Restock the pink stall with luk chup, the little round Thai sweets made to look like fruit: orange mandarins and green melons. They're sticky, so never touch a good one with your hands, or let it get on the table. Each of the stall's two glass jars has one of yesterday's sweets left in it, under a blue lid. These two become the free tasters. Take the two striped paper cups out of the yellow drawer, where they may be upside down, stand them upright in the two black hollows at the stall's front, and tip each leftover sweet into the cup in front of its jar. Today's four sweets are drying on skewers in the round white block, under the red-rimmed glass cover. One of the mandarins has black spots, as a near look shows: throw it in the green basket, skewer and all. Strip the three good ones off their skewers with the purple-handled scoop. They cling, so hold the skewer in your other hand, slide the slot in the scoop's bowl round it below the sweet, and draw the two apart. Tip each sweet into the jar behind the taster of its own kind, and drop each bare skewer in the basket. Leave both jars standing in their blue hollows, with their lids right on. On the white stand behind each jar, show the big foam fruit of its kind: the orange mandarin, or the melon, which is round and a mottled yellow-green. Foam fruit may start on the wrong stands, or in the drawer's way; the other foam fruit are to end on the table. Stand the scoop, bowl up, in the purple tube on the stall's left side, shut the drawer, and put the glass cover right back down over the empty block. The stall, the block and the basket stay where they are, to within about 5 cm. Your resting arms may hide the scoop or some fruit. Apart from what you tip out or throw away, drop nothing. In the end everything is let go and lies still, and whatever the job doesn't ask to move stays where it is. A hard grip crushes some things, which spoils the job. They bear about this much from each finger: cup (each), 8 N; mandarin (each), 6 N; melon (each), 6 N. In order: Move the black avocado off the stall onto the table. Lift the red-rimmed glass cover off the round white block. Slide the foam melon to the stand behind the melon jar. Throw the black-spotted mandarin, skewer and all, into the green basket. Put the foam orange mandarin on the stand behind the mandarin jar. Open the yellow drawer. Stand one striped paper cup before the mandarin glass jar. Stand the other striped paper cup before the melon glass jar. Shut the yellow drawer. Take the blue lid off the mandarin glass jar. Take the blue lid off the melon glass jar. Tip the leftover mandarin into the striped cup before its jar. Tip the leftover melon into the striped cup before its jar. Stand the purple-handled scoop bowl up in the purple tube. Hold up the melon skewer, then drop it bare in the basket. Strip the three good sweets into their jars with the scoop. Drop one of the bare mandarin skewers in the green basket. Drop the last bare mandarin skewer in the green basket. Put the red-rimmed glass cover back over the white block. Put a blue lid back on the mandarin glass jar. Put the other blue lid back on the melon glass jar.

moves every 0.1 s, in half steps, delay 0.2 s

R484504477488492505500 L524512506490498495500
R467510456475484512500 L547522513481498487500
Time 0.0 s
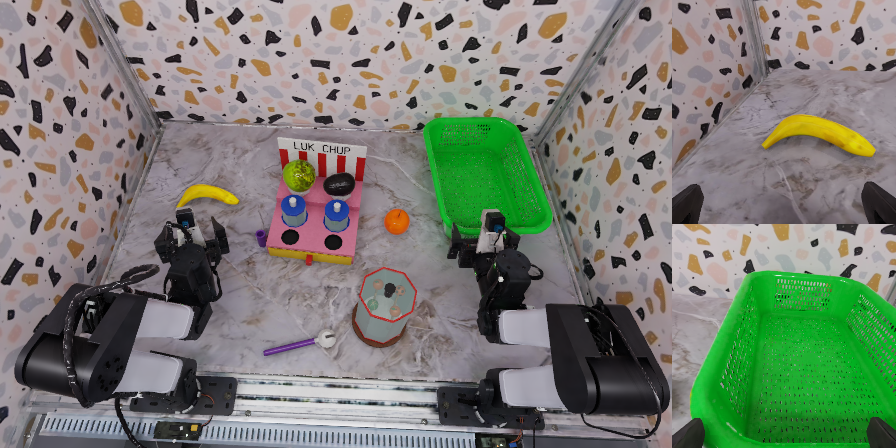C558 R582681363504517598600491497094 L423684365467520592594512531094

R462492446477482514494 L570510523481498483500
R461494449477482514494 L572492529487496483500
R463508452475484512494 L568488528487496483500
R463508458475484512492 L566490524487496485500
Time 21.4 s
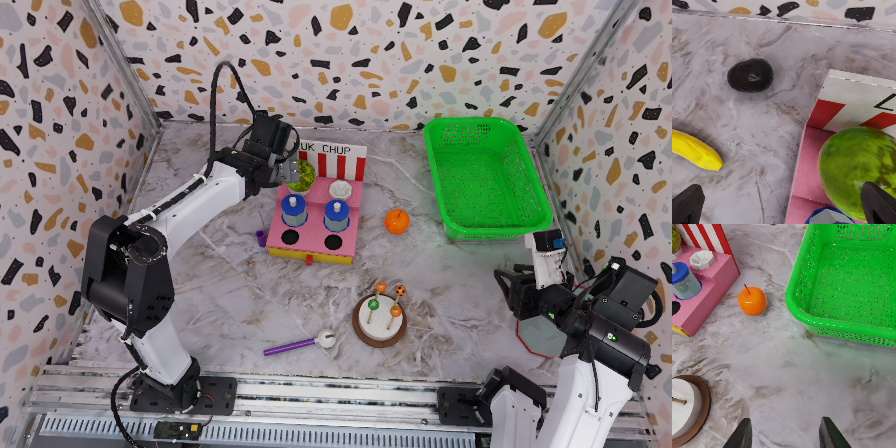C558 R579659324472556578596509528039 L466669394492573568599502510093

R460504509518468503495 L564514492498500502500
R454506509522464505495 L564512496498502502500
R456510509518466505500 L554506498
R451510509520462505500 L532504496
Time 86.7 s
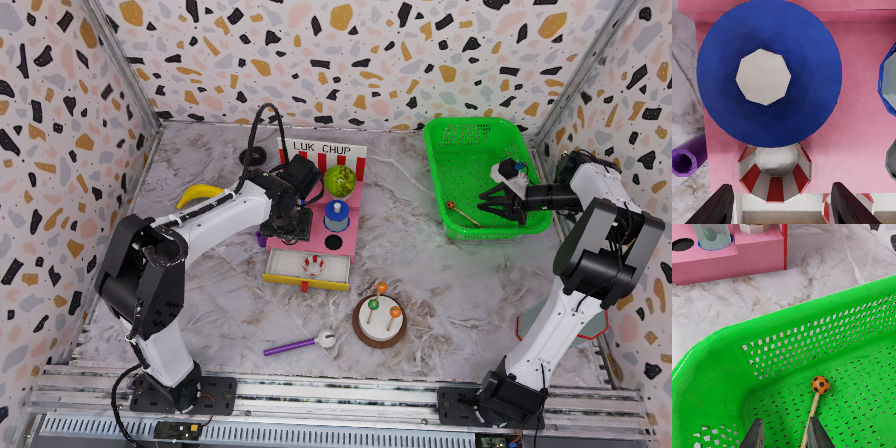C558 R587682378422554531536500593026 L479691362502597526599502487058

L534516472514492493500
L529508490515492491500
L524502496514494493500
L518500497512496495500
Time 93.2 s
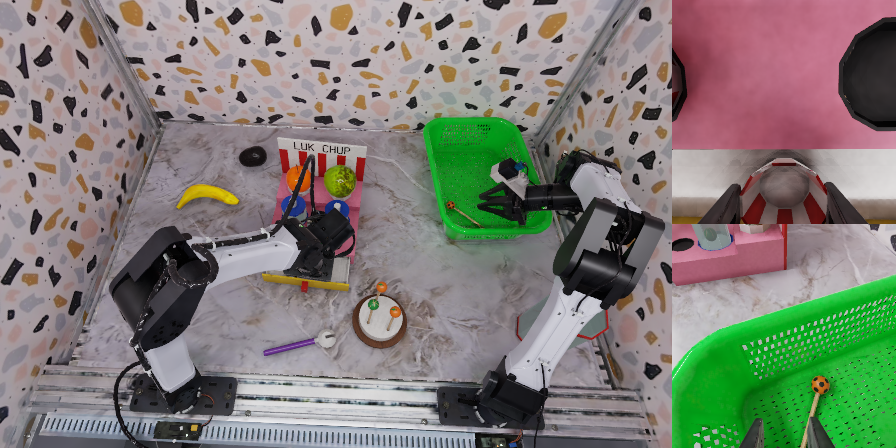C558 R587682378422554531536500593026 L490705346500595530599505485048

L533440542
L539458548
L533478544500500498500
L522488535
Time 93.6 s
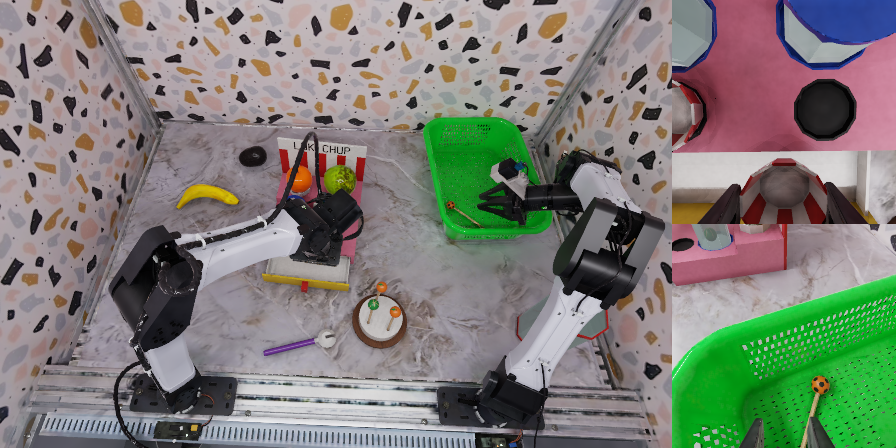C558 R587682378422554531536500593026 L496692351503594533599502486048

L516488529
L513486521
L509494519
L507500516
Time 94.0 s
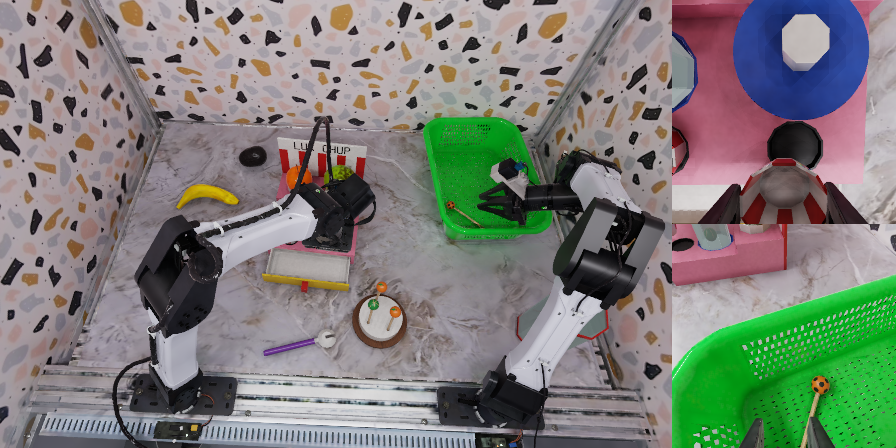C558 R587682378422554531536500593026 L501690357503594533599502486048

L509502517
L507500516
L503502512
L501506508
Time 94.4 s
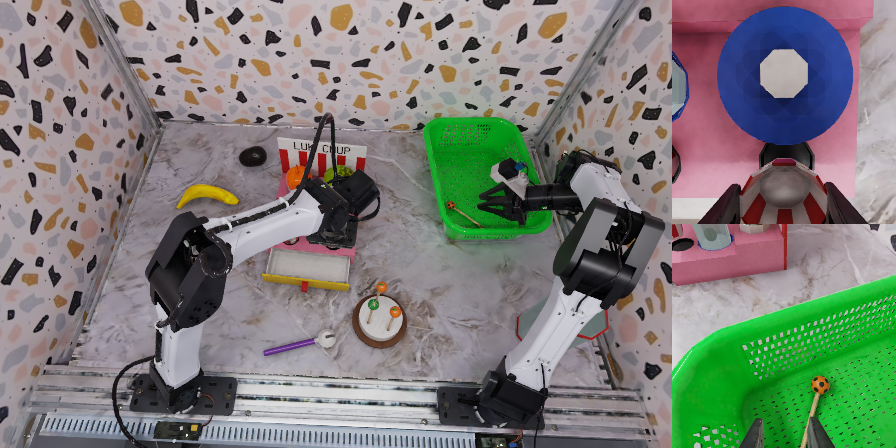C558 R587682378422554531536500593026 L503691359502595532599503486048

L501510508
L501512508
L500510506
L500508506
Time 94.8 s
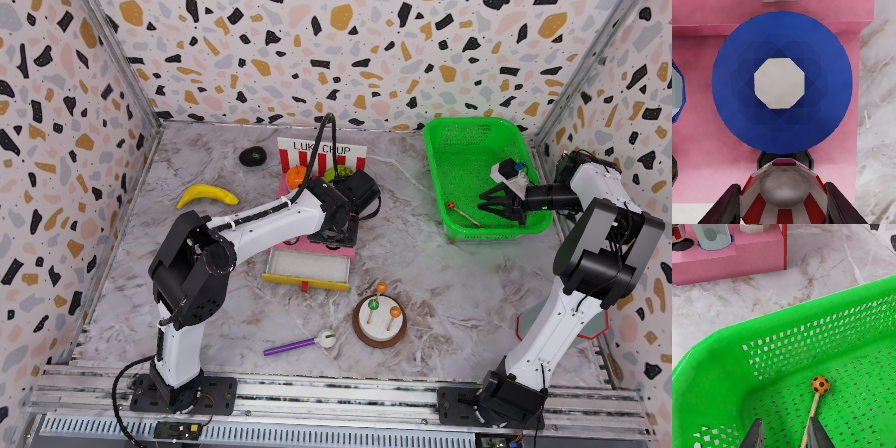C558 R587682378422554531536500593026 L503692360502595532599503486048

L498508504
L498508504
L498508502
L498506502
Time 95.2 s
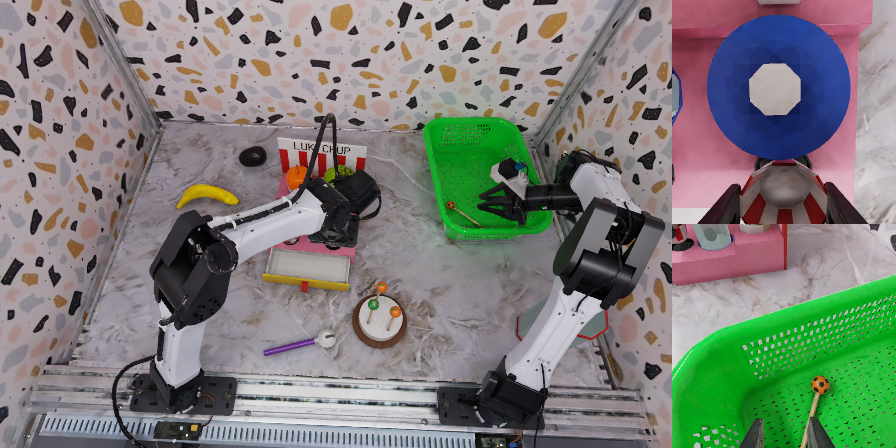C558 R587682378422554531536500593026 L503692360502595533599502486048

L500504500
hold
hold
hold
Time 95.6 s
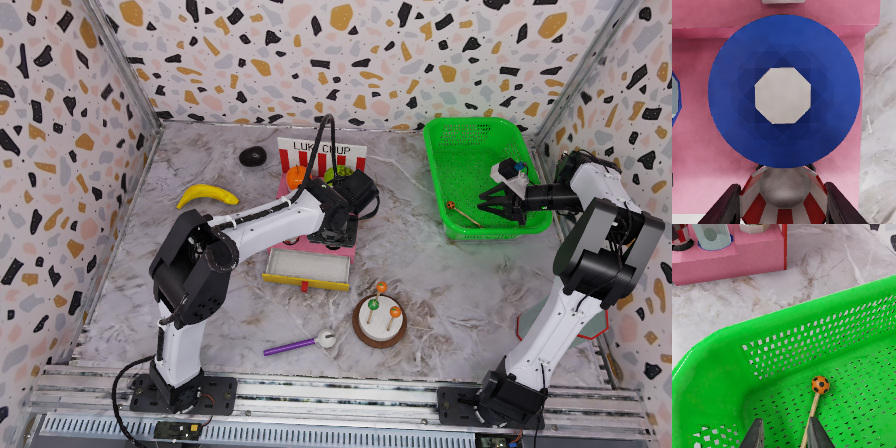C558 R587682378422554531536500593026 L503693361503595532599502486048

hold
hold
L498502500502500498500
L498506500
L498508500
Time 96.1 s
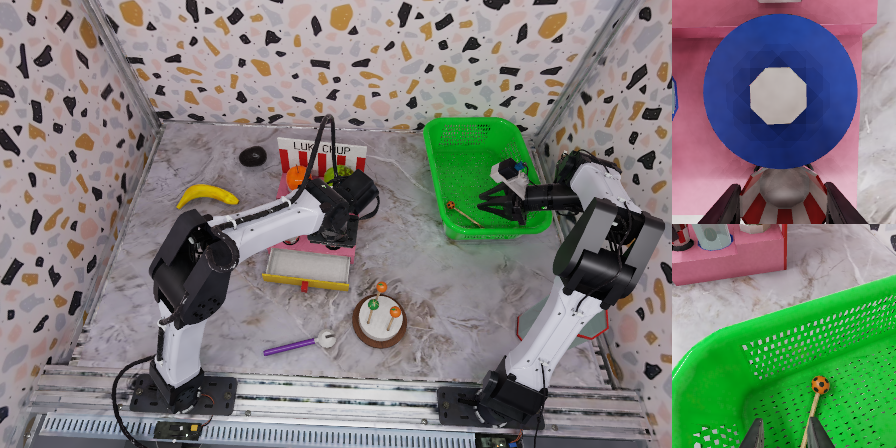C558 R587682378422554531536500593026 L503693361503595532599501486048

L502500504
L502502502
L502502502
hold
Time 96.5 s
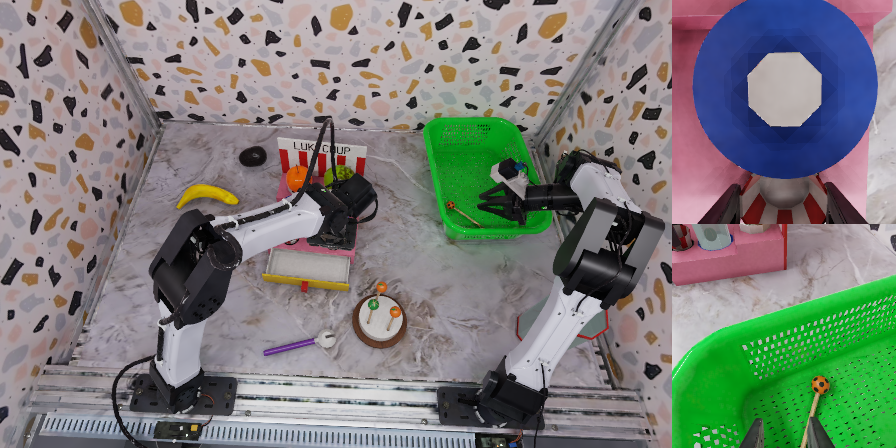C558 R587682378422554531536500593026 L503696360503595532599501486048

hold
hold
hold
L498498500500500500510
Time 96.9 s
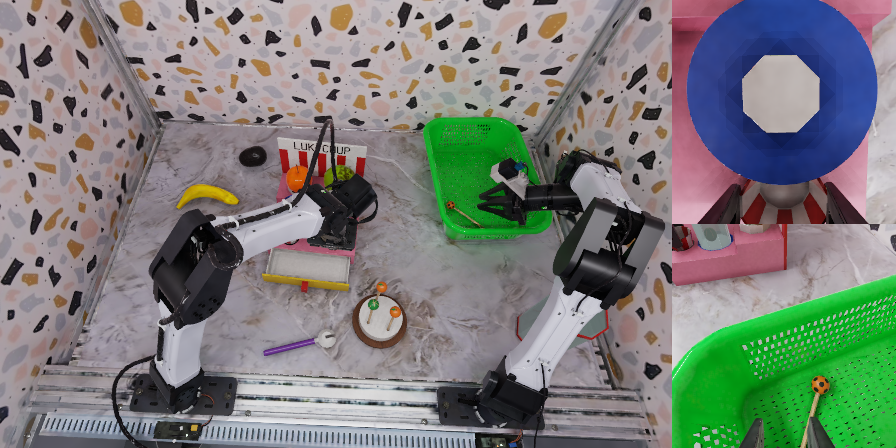C558 R587682378422554531536500593026 L503696361504594533599501486048

L498498500500500500510
L500496500500500498507
L500494502
L500482496500500500500
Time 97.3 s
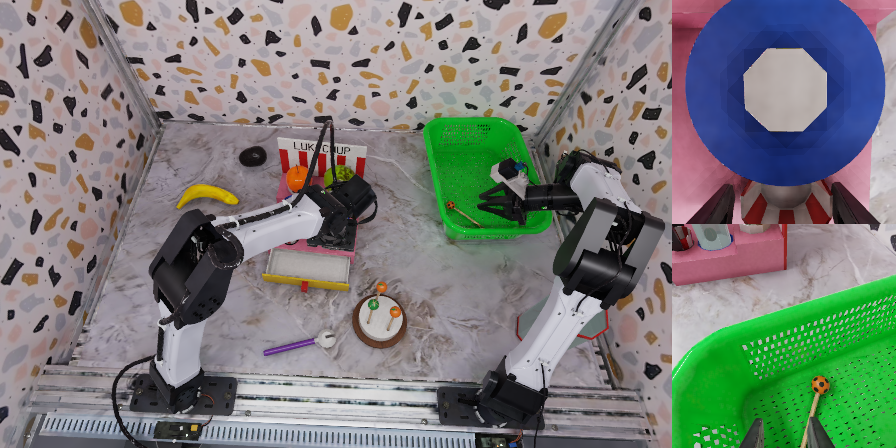C558 R587682378422554531536500593026 L503697360504595532599501486057

L497468490498500502500
L497448488502500500500
L503430488506500498500
L503434484519498491495
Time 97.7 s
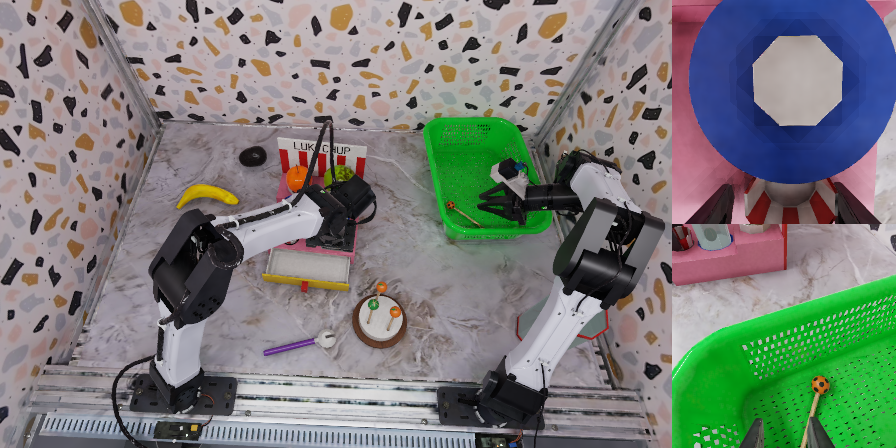C558 R587682378422554531536500593026 L502697360503595531599502486058

L499448478531494486495
L481478457533492488489
L474502448533492490492
L479506457531490488500
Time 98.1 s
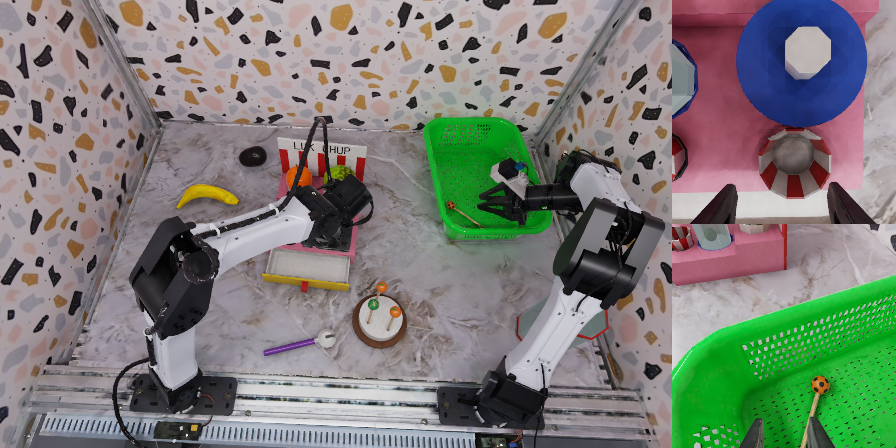C558 R587682378422554531536500593026 L500691356505593537599500486052

L481504461531490488493
L483500461531492488494
L479502453529492490500
L488494473523492490500
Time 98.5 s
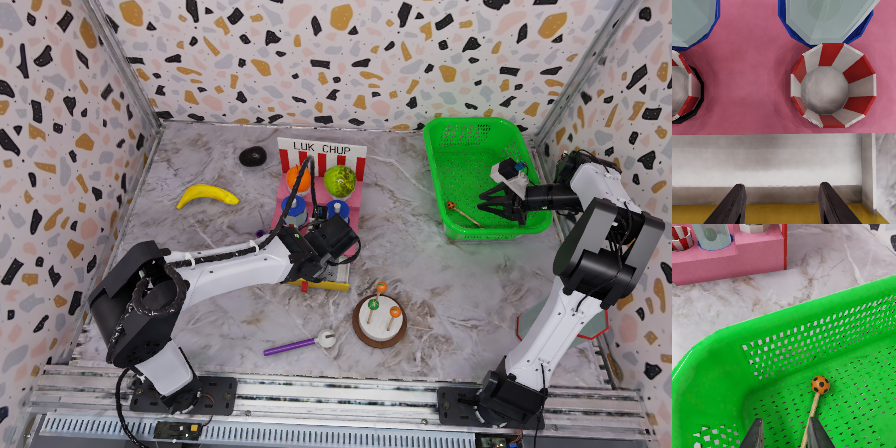C558 R587682378422554531536500593026 L493696345506589546599500486041

L490500475519496491494
L490508467519498491494
L488510469516500493500
L497516480514498495500
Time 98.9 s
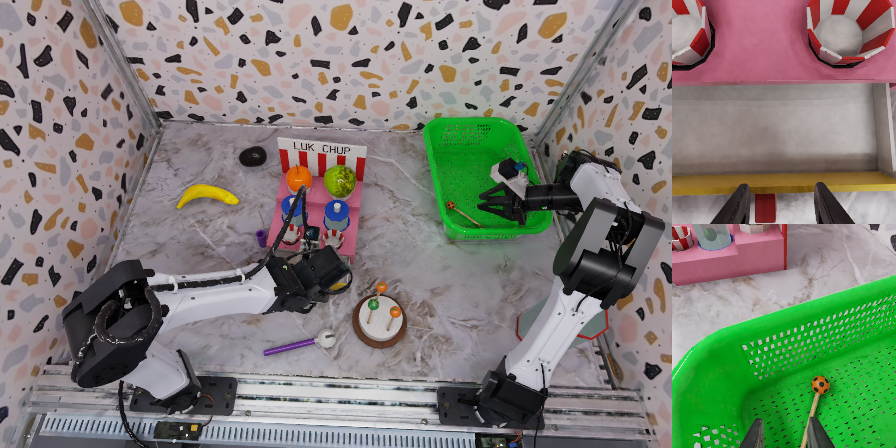C558 R587682378422554531536500593026 L489699337508585552599500486036

L506520500512496493500
L503524516510496497500
L500524526508498501500
L505514542506500504500
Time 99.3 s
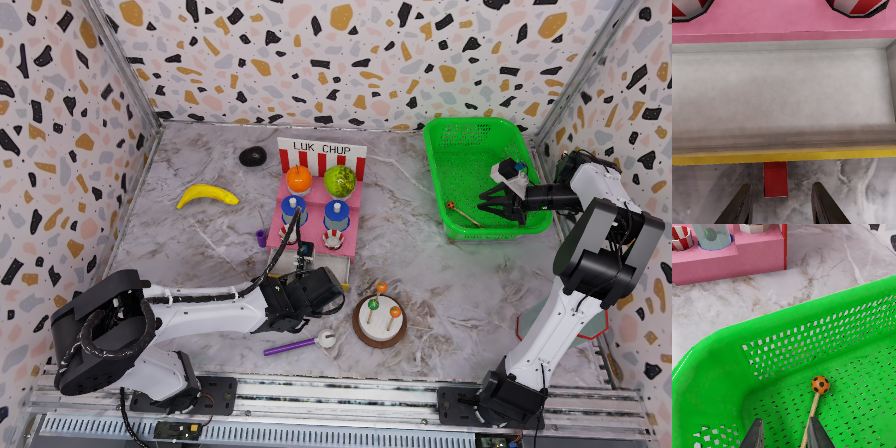C558 R587682378422554531536500593026 L487704332510583554599499484035

L506506554506500504500
L508500562
L518492563
L526484552506504498500
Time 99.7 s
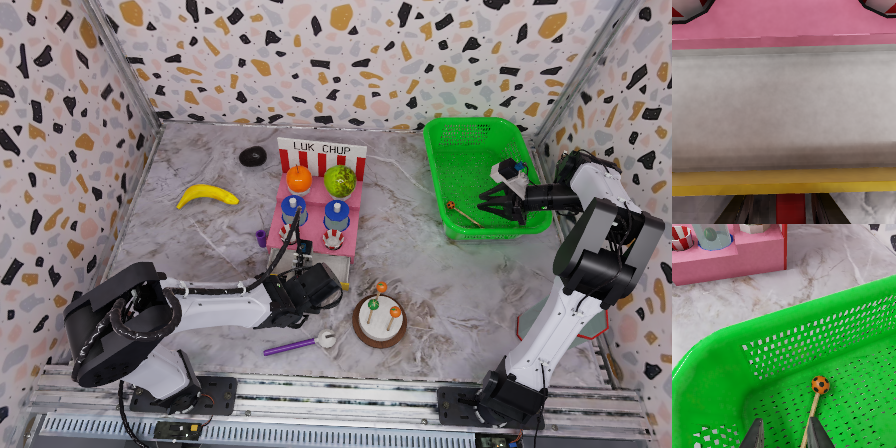C558 R587682378422554531536500593026 L485708336507583555599502485035

L525484548506502498500
L525486544506502498500
L523486547506500496500
L523486541506500496500
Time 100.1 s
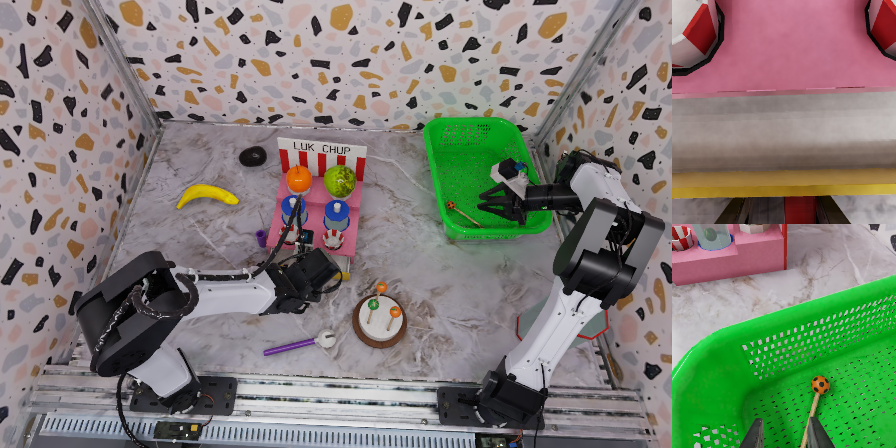C558 R587682378422554531536500593026 L486708342506584555599503485034

L520488537506500494500
L520488535506500494500
L520488535506498494500
L522488535506498496500
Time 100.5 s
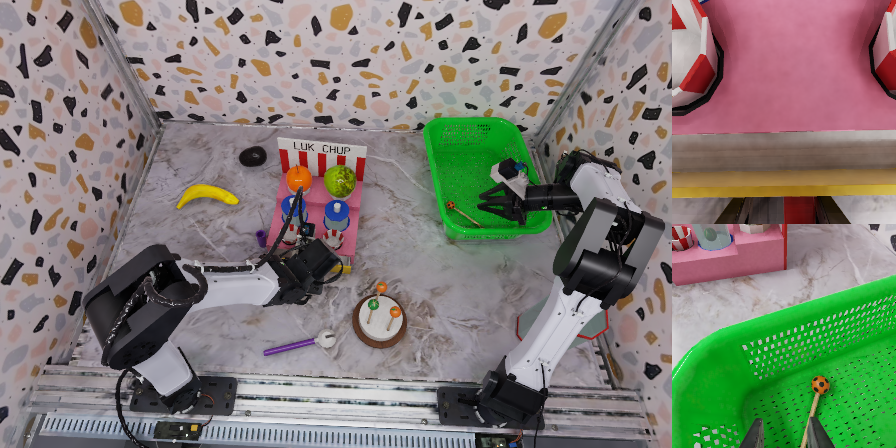C558 R587682378422554531536500593026 L486708347506584555599503485034

L522488535506498496500
L520486529506500496500
L518486523506500496500
L517486519506500496500
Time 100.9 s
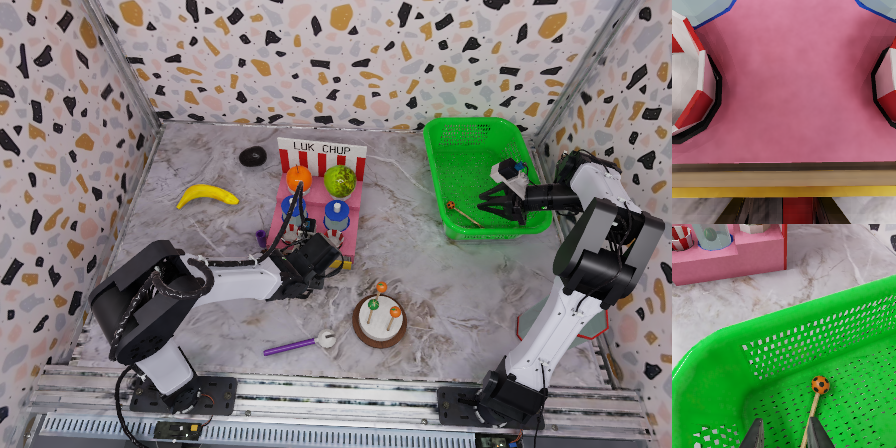C558 R587682378422554531536500593026 L487708349505584555599503486034

L517488519506500496500
L517488519506500494500
L517488519506500494500
L515488517506500496500
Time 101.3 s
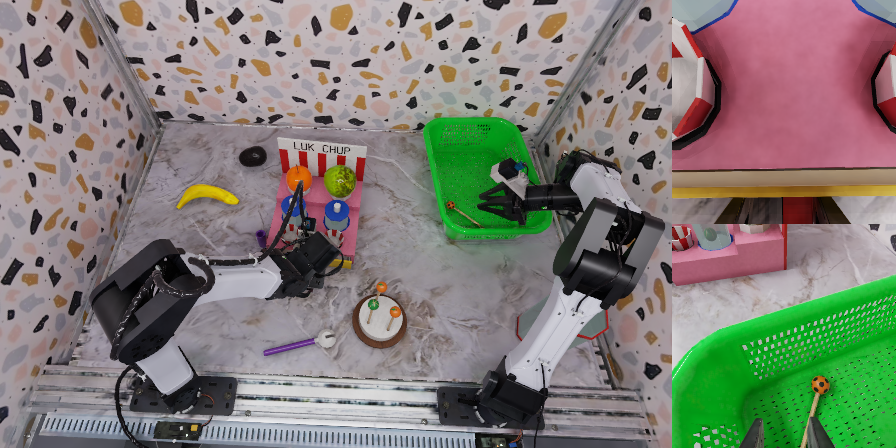C558 R587682378422554531536500593026 L487708350505584555599503486034

L513490513
L507494508
hold
hold
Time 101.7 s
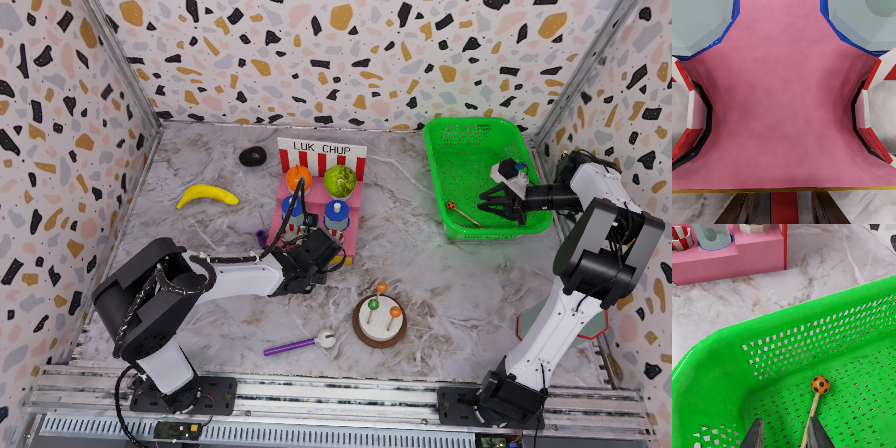C558 R587682378422554531536500593026 L489707352507583556599501486034

L497492492500500502500
L495484482498500504500
L483468479496500506500
L470450476494498506500
L447436481491502509500
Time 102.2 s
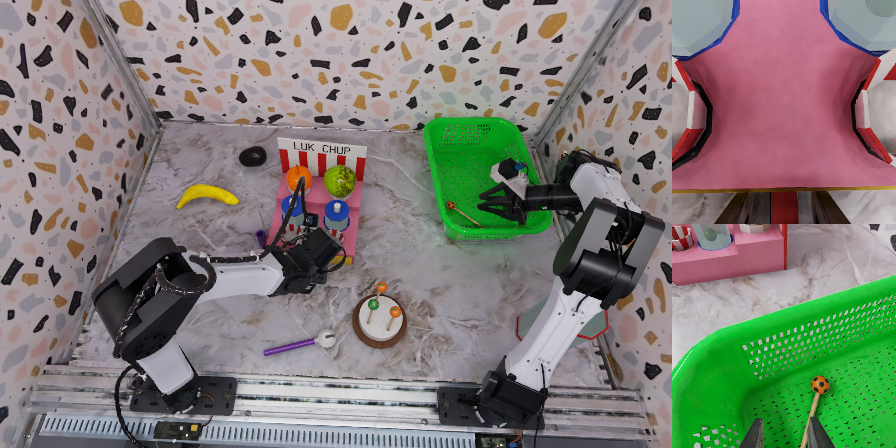C558 R587682378422554531536500593026 L489707352507583556599501486034

L431432485485508511500
L414434496479508511500
L412436500473508514500
L437436518471508510500
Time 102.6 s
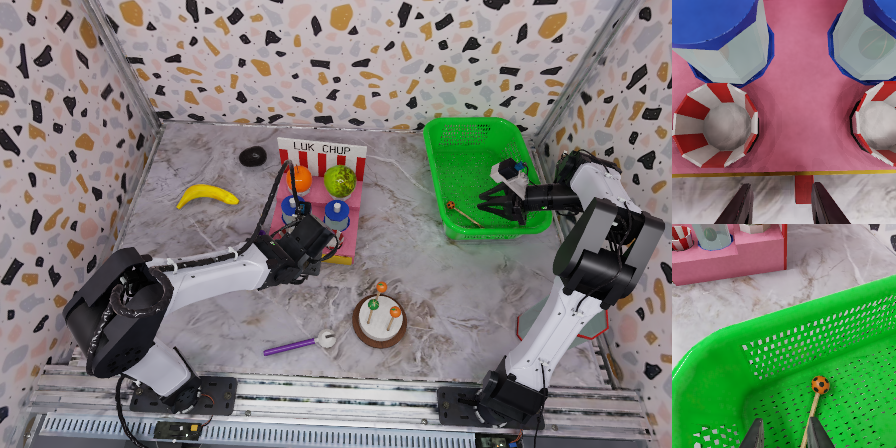C558 R587682378422554531536500593026 L484695353507583556599501486034

L462436535468508508500
L489456543472506506500
L500490534474506508500
L503516514474506508500
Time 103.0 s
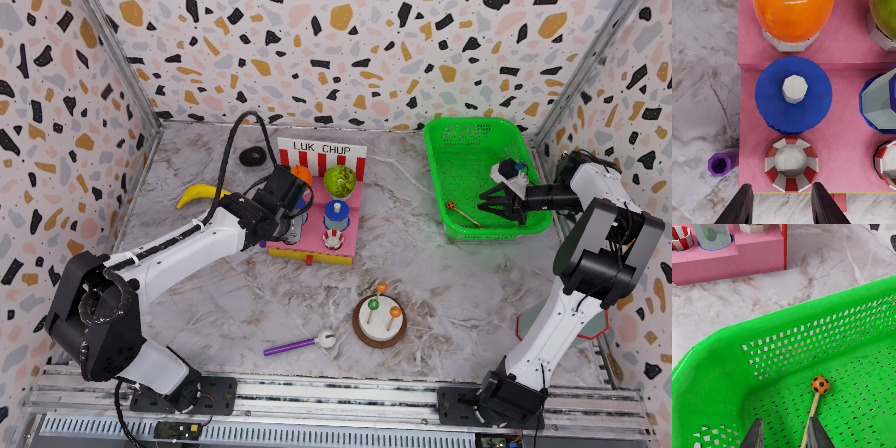C558 R587682378422554531536500593026 L476679365506585552599501487034

L500518506476504508500
L498512496482502505500
L500508496486502503500
L500510494488502503500
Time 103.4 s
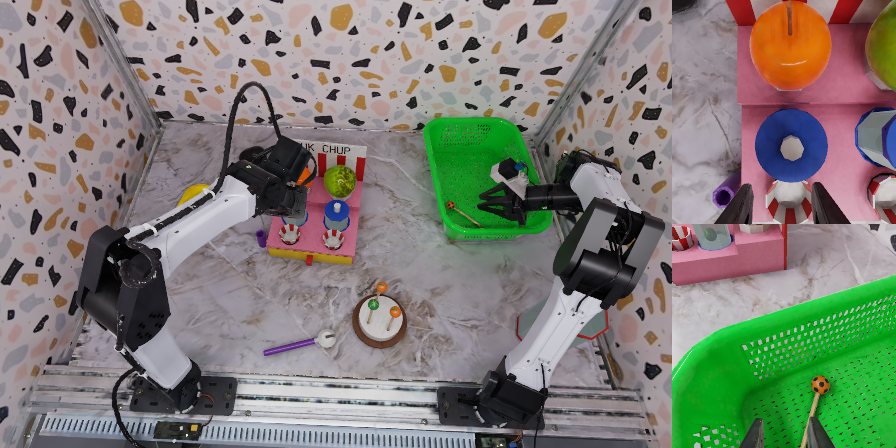C558 R587682378422554531536500593026 L478678374505588548599502486034

L502510498488502501500
L502510498488502501500
L500510496488500501500
L500510494488500501500
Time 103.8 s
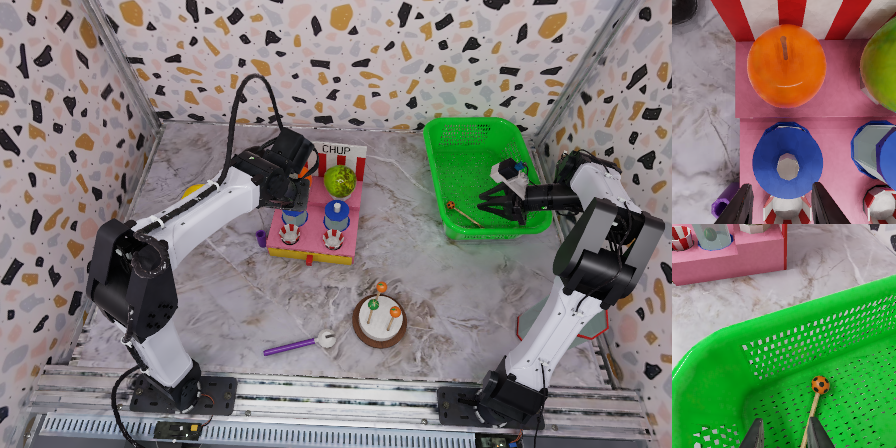C558 R587682378422554531536500593026 L479677377506588547599501486034

L500512494488500503500
L500512494488500503500
L499512488488502503500
L495514482488502503500
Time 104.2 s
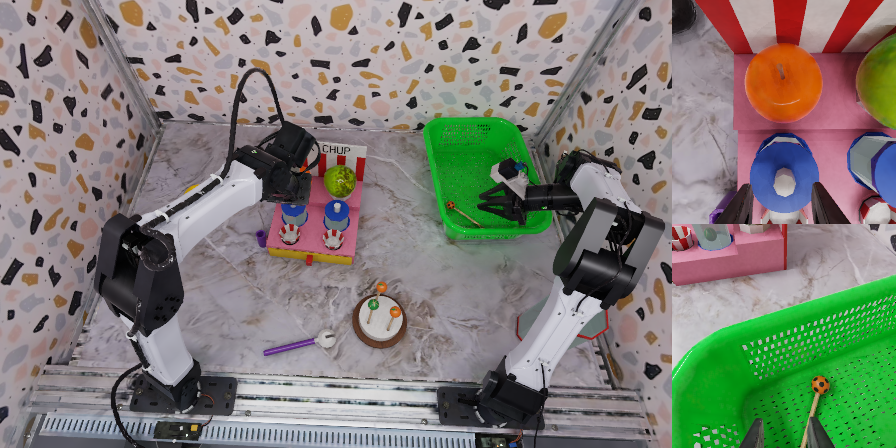C558 R587682378422554531536500593026 L480676380506588548599501486034

L493514478488502503500
L493514478488500503500
L495514478490500501500
L495514478490500501500
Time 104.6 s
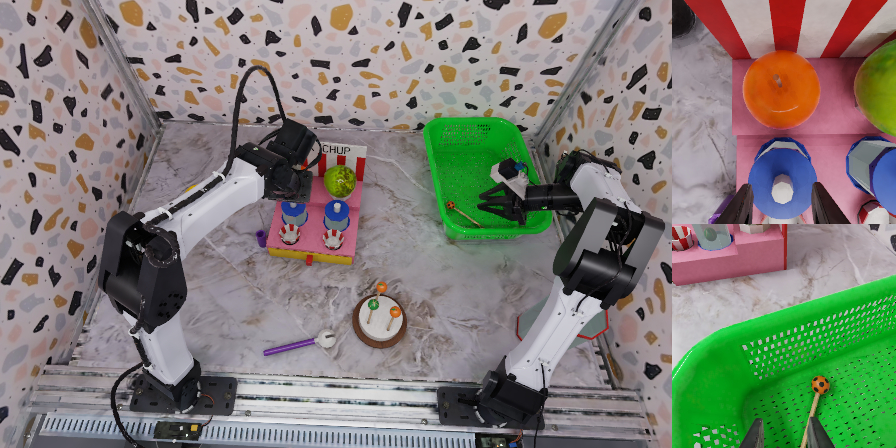C558 R587682378422554531536500593026 L480676381506588547599501486034

L495512482490500501500
L495512484492500501500
L495508488
L498506494
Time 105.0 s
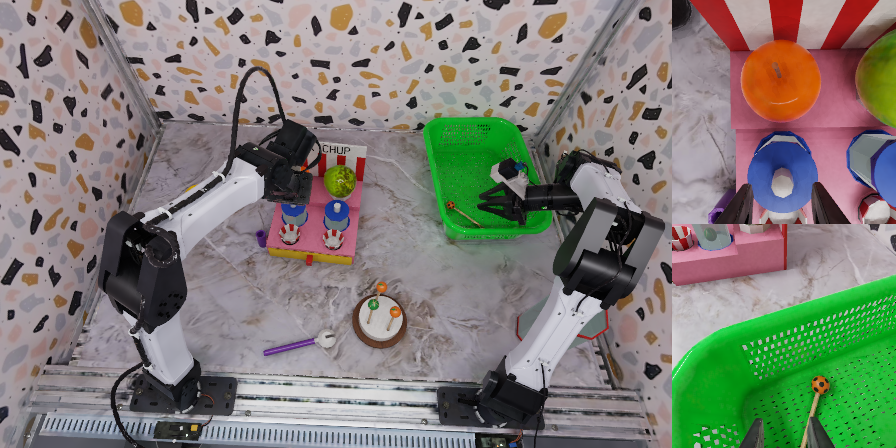C558 R587682378422554531536500593026 L480676379506589545599501486034

L498504496
L498504498
hold
hold
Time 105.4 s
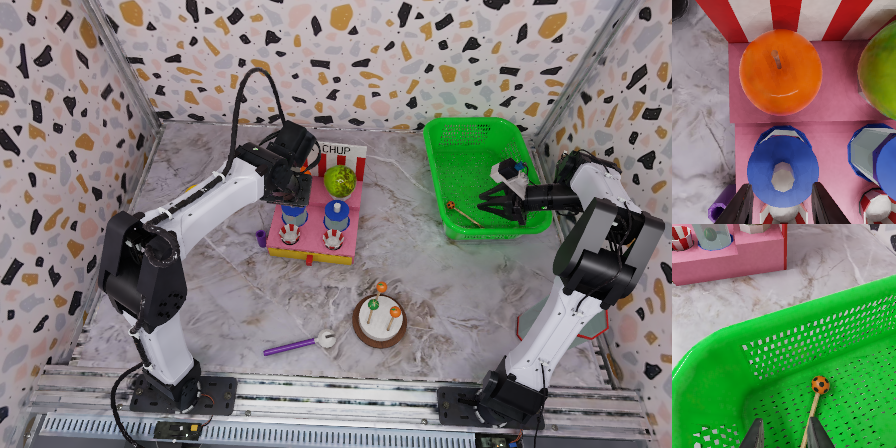C558 R587682378422554531536500593026 L480677378506590543599501485034

hold
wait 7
L502508506
L505516510504500498500
L505522512
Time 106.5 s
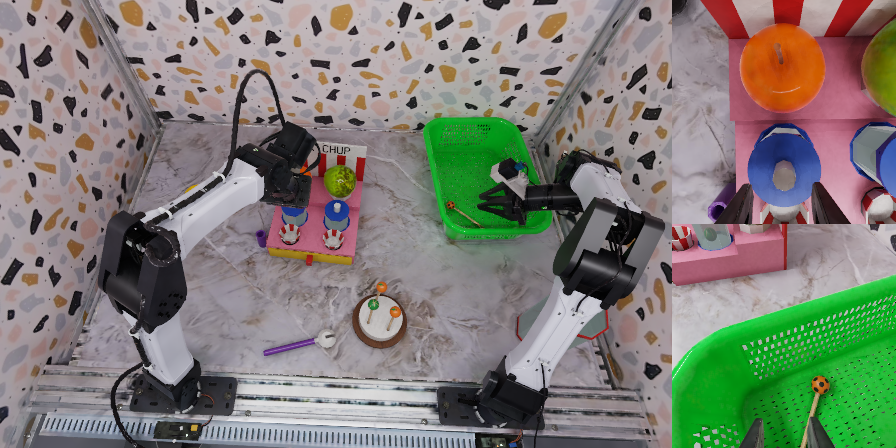C558 R587682378422554531536500593026 L479678378506590543599501486034

L507522514506500498500
L507512514506500498500
L505512512
L502514506502500500500
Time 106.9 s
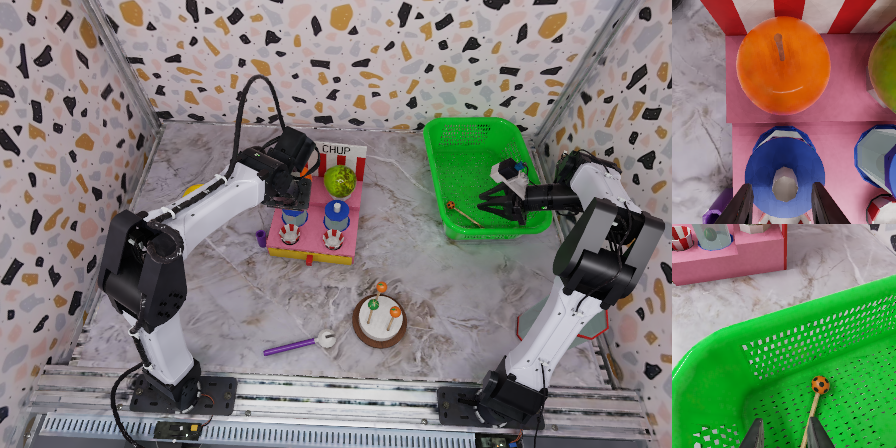C558 R587682378422554531536500593026 L479681378506590543599500486034

L500518502498500502500
L500518502
L500514504
L500514504
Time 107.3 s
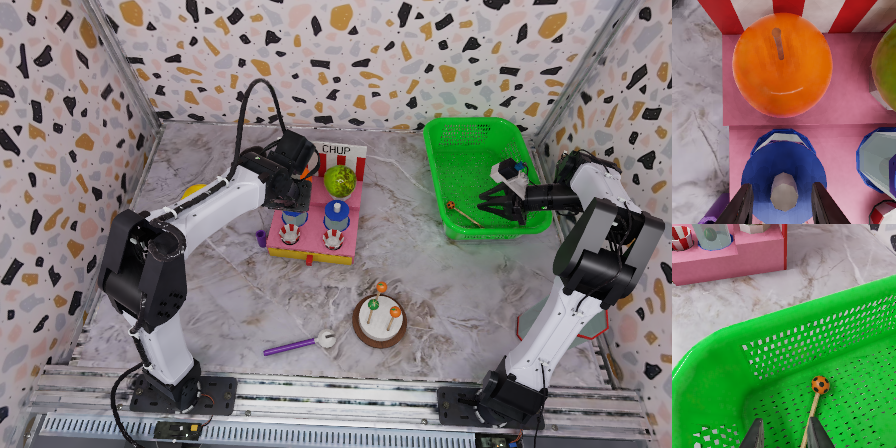C558 R587682378422554531536500593026 L480683379506590544599500486034

L500514502
L500512502
L500512502498500502494
L500510502498500502494
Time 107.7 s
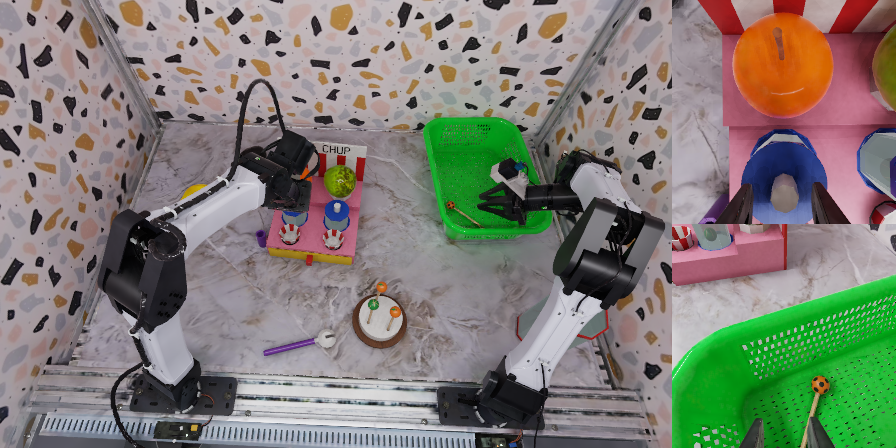C558 R587682378422554531536500593026 L480683379506590544599500486034

L500504502500500502488
L500500502500500502488
L500496502500500500488
L500496502500500500489
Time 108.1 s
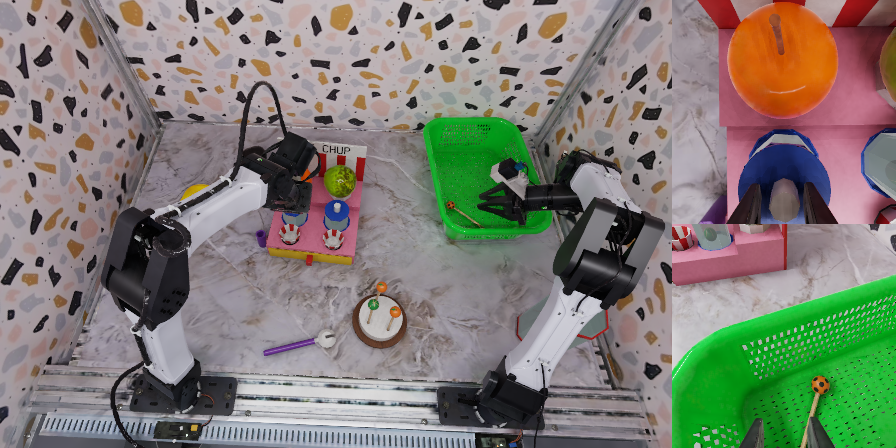C558 R587682378422554531536500593026 L480685379506590543599501486022

L500496502502500500491
L500496502500500500494
L500496502500500500495
L500496502500500500504
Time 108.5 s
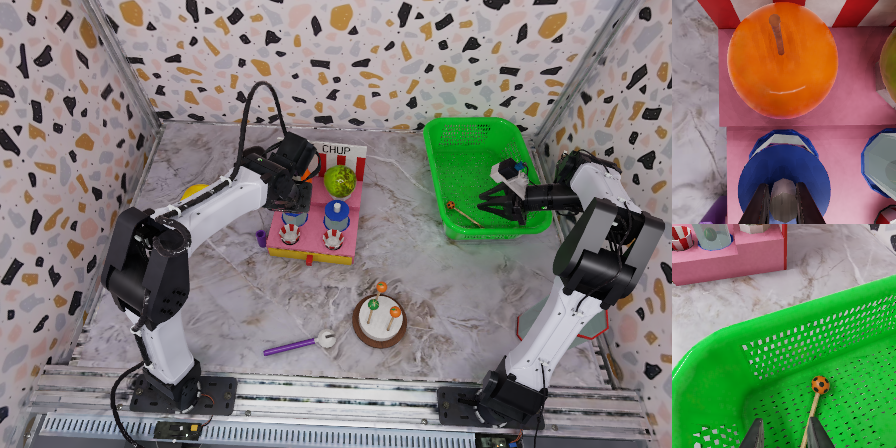C558 R587682378422554531536500593026 L480685379506590543599500486016

hold
hold
hold
hold
hold
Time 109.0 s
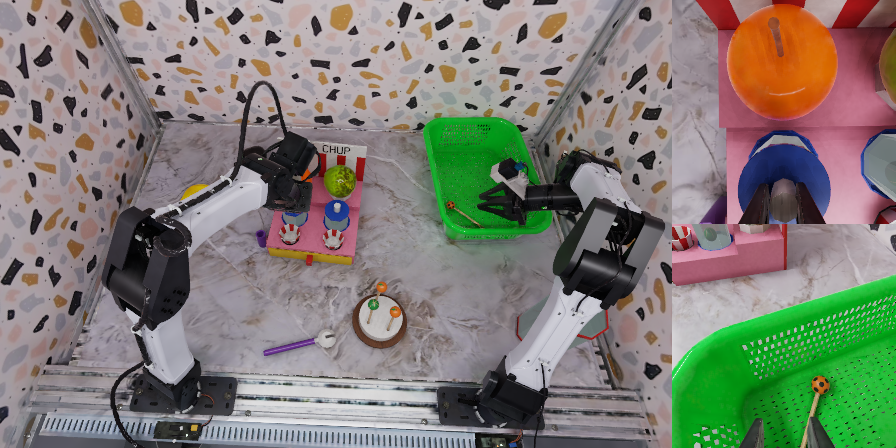C558 R587682378422554531536500593026 L480685379506590543599501486016

hold
hold
R475496514495514492500 L498490494498500502500
R450492527491528487500 L495482490
R427482525489534483500 L497472490
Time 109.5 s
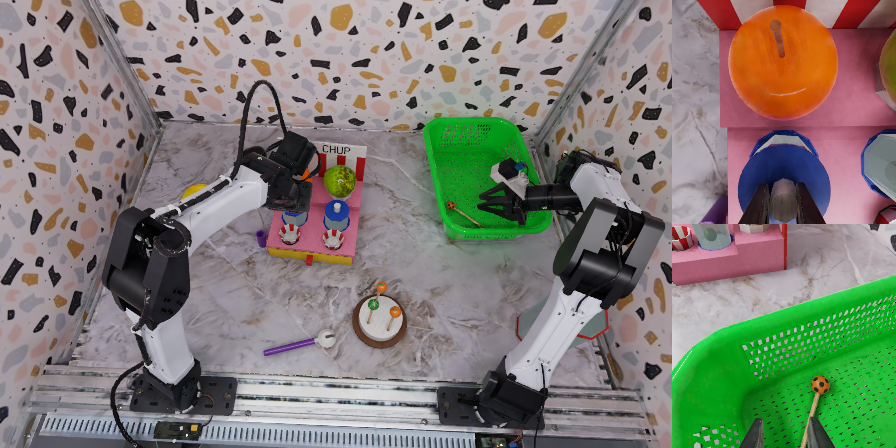C558 R587682378422554531537500593026 L480684379505590543599501486016

R420468529493534480500 L499468490
R428468529495536482500 L503462492
R462482527495530486500 L503470492
R461490523493530486505 L503476480
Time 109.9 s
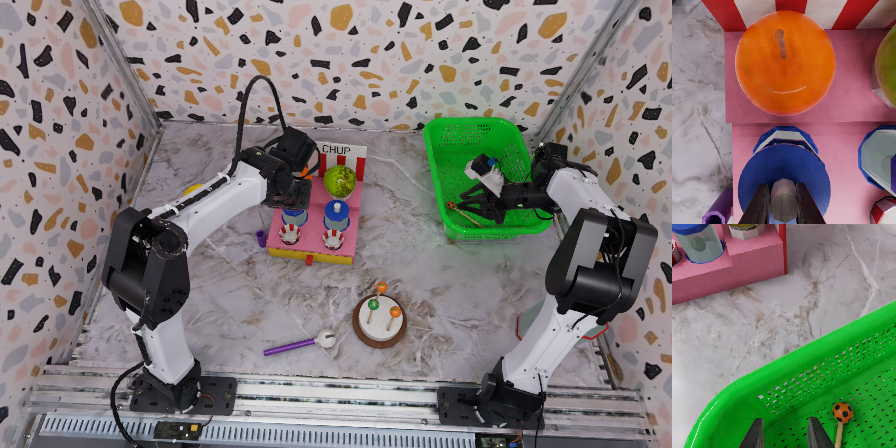C558 R573680378429562534546504589026 L479681379505591542599501486016

R451490517493528486505 L500480466502500498500
R434488508493530484500 L499474458
R447482510497522488500 L499474462504498496500
R451482513499526486500 L501482452506498496500
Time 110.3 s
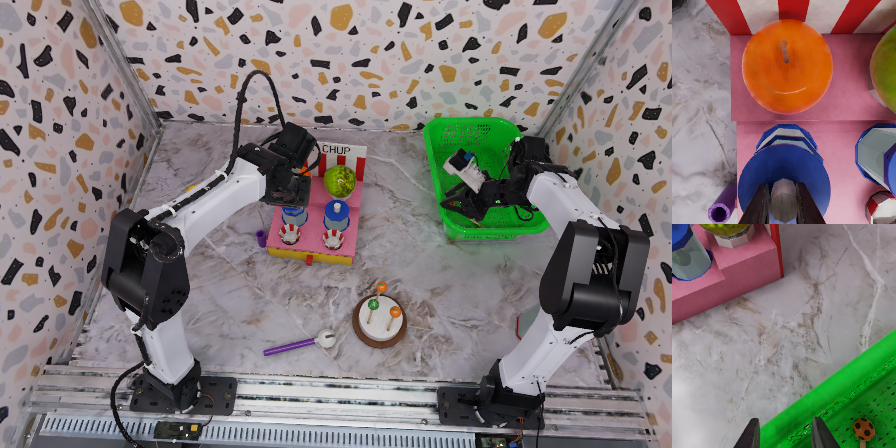C558 R566680378436568536555507583030 L479679378504591541599501487016

R451488511495528484500 L500498442506498496500
R438490506493530482500 L497508428508498495500
R448486507497522488500 L503498452510498493500
R451482513501524488500 L503500454512496493500
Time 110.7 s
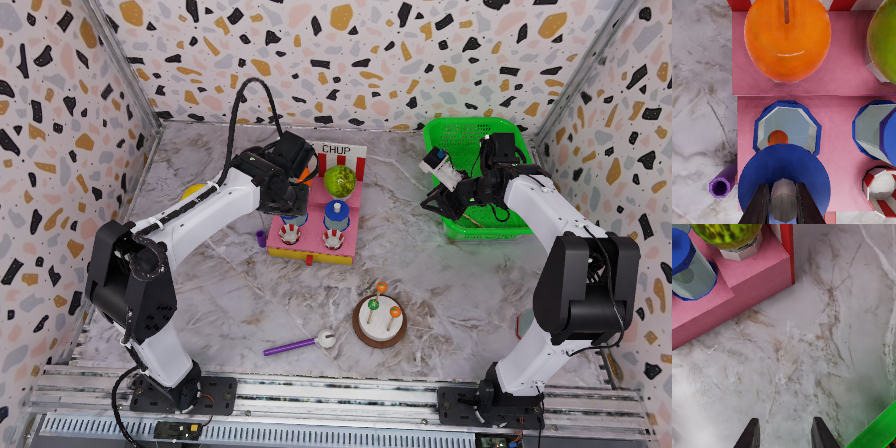C558 R552679376444575536562508578030 L478679370504591541599501487016

R449480521503528488500 L503510452512496493500
R433474524507530486500 L499526432508496495500
R444468526509522489500 L501516448508498493500
R446470528507524489505 L501516452509496491500
